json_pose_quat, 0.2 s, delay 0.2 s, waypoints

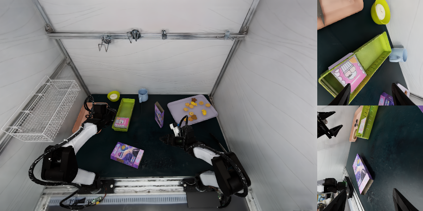R 247 -93 115, 30 87 -40, 26 -48 -84, 67. L 417 262 166, 74 -5 -67, 58 -46 68, 62. Camera -125 -41 927, 63 -2 -78, -2 -100 1
{"right": {"position": [0.247, -0.093, 0.115], "rotation": [0.510, -0.836, -0.035, -0.199], "gripper": 0.067}, "left": {"position": [0.417, 0.262, 0.166], "rotation": [0.231, 0.785, 0.468, 0.333], "gripper": 0.062}}

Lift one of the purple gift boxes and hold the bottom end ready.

{"right": {"position": [0.208, -0.042, 0.105], "rotation": [0.553, -0.822, -0.035, -0.130], "gripper": 0.066}, "left": {"position": [0.387, 0.223, 0.236], "rotation": [0.389, 0.743, 0.405, 0.365], "gripper": 0.066}}
